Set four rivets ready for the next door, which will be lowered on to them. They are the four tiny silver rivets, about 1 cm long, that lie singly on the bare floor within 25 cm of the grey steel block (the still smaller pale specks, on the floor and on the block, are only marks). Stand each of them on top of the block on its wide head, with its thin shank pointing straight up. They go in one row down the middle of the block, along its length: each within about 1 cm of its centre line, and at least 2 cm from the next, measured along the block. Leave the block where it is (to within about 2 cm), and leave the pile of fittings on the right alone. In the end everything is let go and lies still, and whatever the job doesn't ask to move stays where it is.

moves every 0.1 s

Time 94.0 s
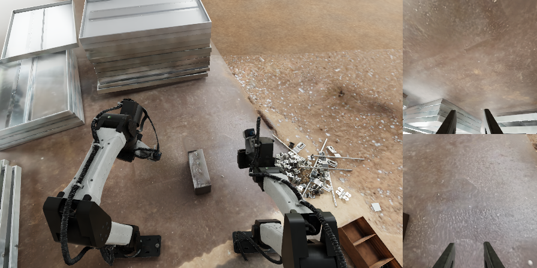C556 R540692361481565573598506520029 L428671348472594520476513404028

R484497504513490502500 L476477508509500494500
R482496505514488502500 L478474511511500493500
R480498504516486502500 L475473512511498493500
R482501502513487502500 L479474511511498493500
R481505499513486502500 L482477511510497494500
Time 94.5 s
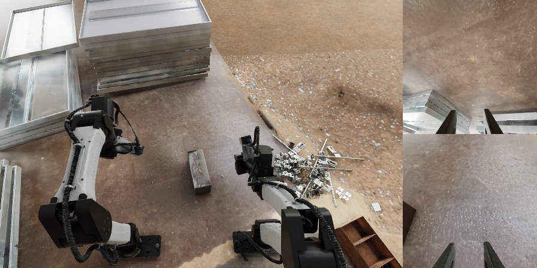C556 R536696360472558576595506530029 L415666348474594521487518403028

R481502500515485503500 L487482511509497493500
R478508496515481503500 L489483511508497493500
R477509493515478503500 L490484510508497494500
R476507491514475502500 L497486509507501496500
R474505488514473502500 L501488507506502497500
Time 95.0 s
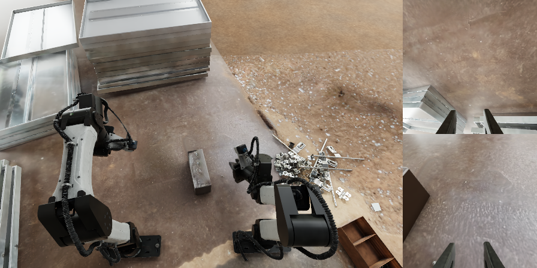C556 R531705356456553572588508548029 L411665350477595523494522403028

R473506485512471500500 L502488507506503498500
R475508482509472499500 L501488507506502498500
R479506484508476499500 L501488507506502498500
R482506484506478498500 L501488507506502498500
R484507486504481498500 L501489506505502498500
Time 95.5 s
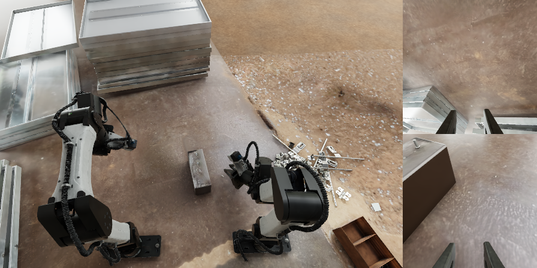C556 R525709351440551561573504568029 L411664351479595525493524403028

R486507487503483498500 L501492503504502499500
R489506489501487499500 L501495501
R490507490500488499500 L500497500
R491507490499488499500 L500497500
R491508490498488499500 L499497500
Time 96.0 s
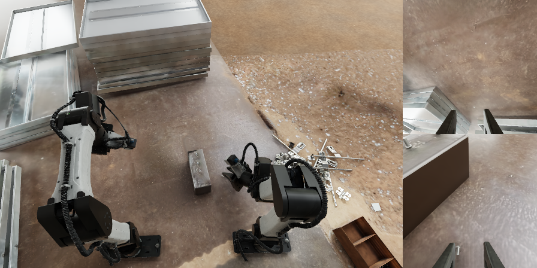C556 R523711348435553555565500576029 L411663351481595526492525404028

R492507490498490500500 L500497500
R492509490498491501500 L500497500
R492510490498492501500 L500497500
R493507492498493502500
R494503495499494502500
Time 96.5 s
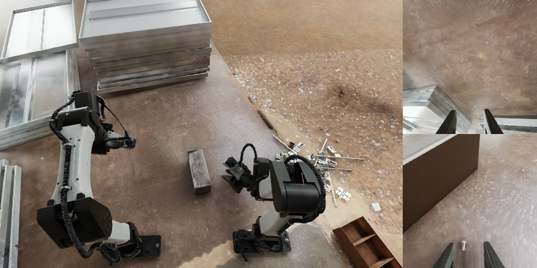C556 R523714346434555550561500579029 L411662351480594528492526404028

R494501496500495503500
R494501496499495503500
R494501495499496503500
R494500496500496503500
R495500496500496502500
